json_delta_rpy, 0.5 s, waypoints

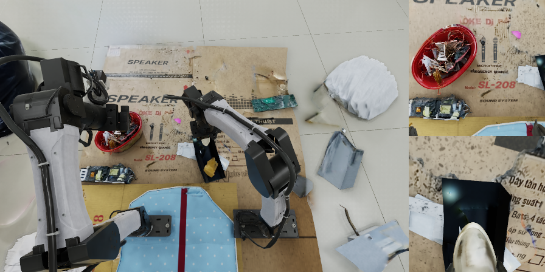R 321 2 102, 7 2 -100, 25 -97 -1, 29. L 274 263 322, 41 0 -91, 1 -100 0, 92. Camera -1 -2 834, 40 1 -92, 0 -100 -1

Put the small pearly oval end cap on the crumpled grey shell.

{"right": {"position": {"x": 27.9, "y": -164.2, "z": 5.6}, "rotation": {"roll": -0.7, "pitch": 0.7, "yaw": -34.9}, "grip": 0.26}, "left": {"position": {"x": 0.1, "y": 0.0, "z": 0.2}, "rotation": {"roll": 0.0, "pitch": -0.1, "yaw": 0.0}}}
